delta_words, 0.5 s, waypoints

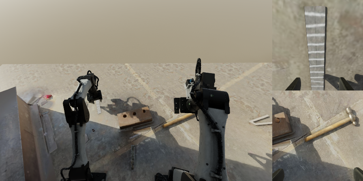R 223 515 334, 2 88 47, 100 -1 -4, 94. L -325 782 572, -1 100 4, 95 0 32, 51. Camera 825, -2 76 65, 100 3 0

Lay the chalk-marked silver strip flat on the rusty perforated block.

R right 0 L left 2 down 33 away 1 tipnear 2 open 1
